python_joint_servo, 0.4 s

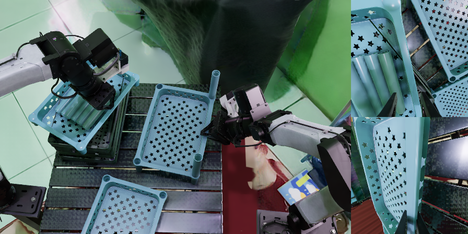R joints 34 87 38 -7 -33 51, 227 -136 66, 10 72 -69, -8 -69 -72, 11. L joints -47 96 89 -69 3 -11, 237 135 175, 11 -20 -97, -59 -80 9, 34. Camera -220 -93 988, 47 5 -88, 11 -99 0
right.servo_j([0.588, 1.516, 0.668, -0.122, -0.572, 0.891])
right.gripper.move(0.011)
left.servo_j([-0.815, 1.677, 1.545, -1.213, 0.054, -0.195])
left.gripper.move(0.034)

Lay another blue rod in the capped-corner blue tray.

right.servo_j([0.588, 1.531, 0.649, -0.198, -0.538, 0.883])
right.gripper.move(0.000)
left.servo_j([-0.959, 1.516, 1.345, -0.849, 0.044, -0.241])
left.gripper.move(0.039)
